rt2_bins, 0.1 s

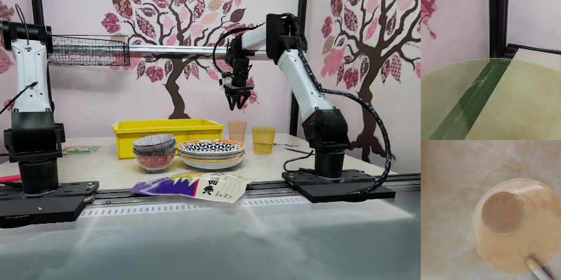R 503 -213 156, 32 3 -95, 37 -92 10, 35. L 477 497 63, 92 37 -15, 37 -93 0, 75. Camera -530 57 216, 97 -16 -18, -16 -99 0

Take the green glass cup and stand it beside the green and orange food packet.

0 128 128 128 128 128 128 161 128 128 127 129 128 128 160
